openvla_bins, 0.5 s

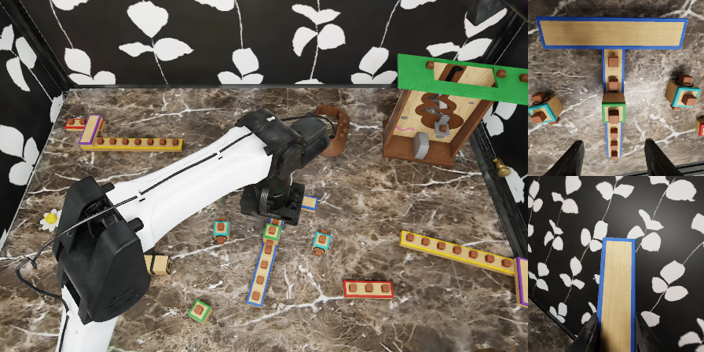R 208 -257 346, -42 -82 39, 83 -52 -20, 31. L 17 78 660, 3 52 85, 97 20 -16, 56. Camera 712, -1 -53 -85

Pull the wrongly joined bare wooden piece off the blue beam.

133 185 127 112 129 110 0 128 130 132 128 128 128 159
